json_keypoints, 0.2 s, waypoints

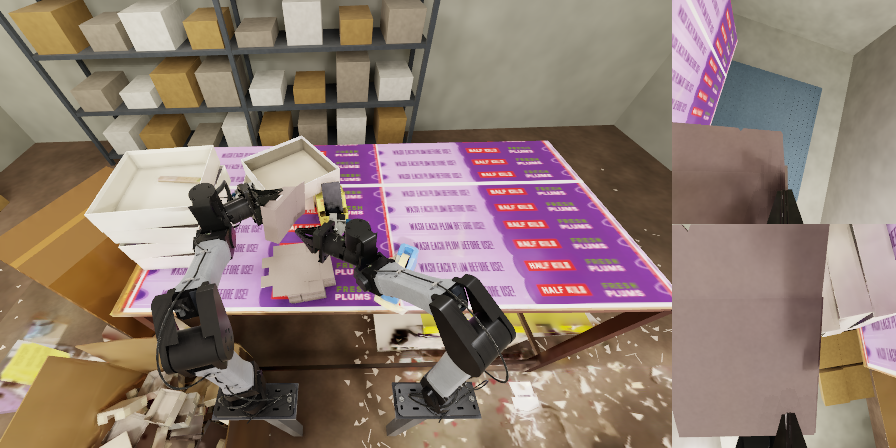R 346 115 279, 46 89 -3, -17 6 -98, 0. L 426 168 350, 55 -83 2, 25 19 95, 1. Camera -125 6 860, 65 2 -76, 0 -100 -2
{"right": {"points": [290.6, 8.3, 282.5, 348.0, 113.9, 289.0, 344.7, 115.1, 269.3]}, "left": {"points": [359.3, 268.2, 347.7, 428.3, 170.3, 359.8, 423.1, 166.3, 340.0]}}

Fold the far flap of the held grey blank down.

{"right": {"points": [338.4, -10.6, 281.6, 374.7, 103.7, 292.9, 371.5, 104.9, 273.2]}, "left": {"points": [359.3, 268.2, 347.6, 428.2, 170.2, 359.3, 423.2, 166.4, 340.3]}}
